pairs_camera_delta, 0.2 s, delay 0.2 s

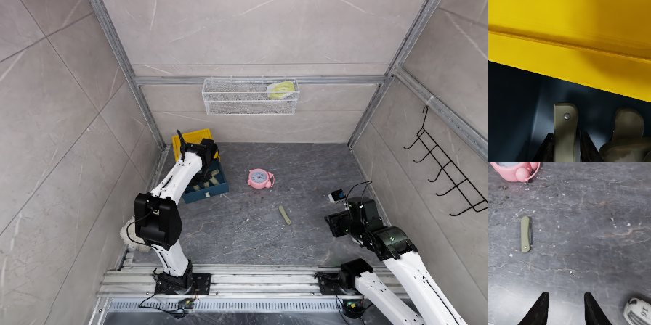R 329 210 746, -16 3 99, 97 -21 16, 33. L -213 85 846, -37 45 81, 82 -25 51, 23. Camera 875, -1 -65 -76

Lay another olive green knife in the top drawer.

R: position x=+0 y=+0 z=+0 rotation rx=+0.0 ry=-0.1 rz=+0.0 grip=-1 | L: position x=+2 y=-17 z=+2 rotation rx=+6.0 ry=+0.0 rz=+0.0 grip=-13
